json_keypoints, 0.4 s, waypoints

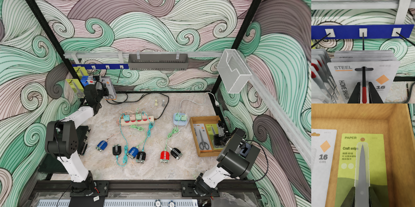R 307 -483 19, 65 3 -76, 7 -100 2, 20. L 579 299 261, 99 0 -16, 0 -100 -2, 12. Camera -108 -69 883, 64 1 -77, 0 -100 -1
{"right": {"points": [229.1, -486.9, 110.4, 305.4, -463.0, 18.7, 308.2, -502.6, 19.4]}, "left": {"points": [460.0, 298.6, 279.9, 578.6, 282.7, 261.0, 578.6, 314.6, 261.5]}}

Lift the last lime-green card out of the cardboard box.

{"right": {"points": [229.1, -486.9, 110.4, 305.6, -465.8, 18.8, 308.0, -499.8, 19.3]}, "left": {"points": [460.1, 298.4, 279.3, 578.5, 283.2, 259.9, 578.5, 313.8, 260.2]}}
